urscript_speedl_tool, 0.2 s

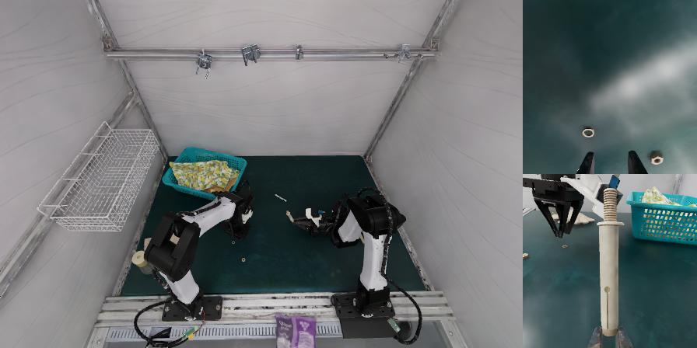R 150 825 432, -98 10 14, 14 -5 99, 10. L -89 830 369, 3 100 -4, 89 -5 -46, 24. Camera 882, 0 76 65, 100 -1 0

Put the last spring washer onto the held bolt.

speedl(in_tool([0.000, 0.000, 0.000, 0.00, 0.00, 0.00]), a=5) # right
rq_move(255) # right
speedl(in_tool([-0.021, -0.023, 0.028, 0.04, -0.01, 0.03]), a=5) # left
rq_move(189) # left
